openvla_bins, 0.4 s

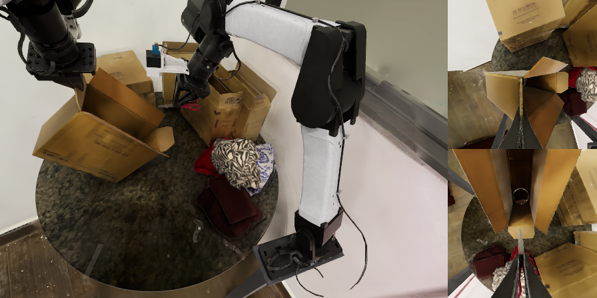R -117 -120 582, -59 60 54, -22 -76 60, 10. L -306 -135 487, -23 35 91, 96 -7 27, 2. Camera 673, 16 -63 -76

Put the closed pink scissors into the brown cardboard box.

112 140 138 128 127 127 10 128 128 128 128 128 128 0
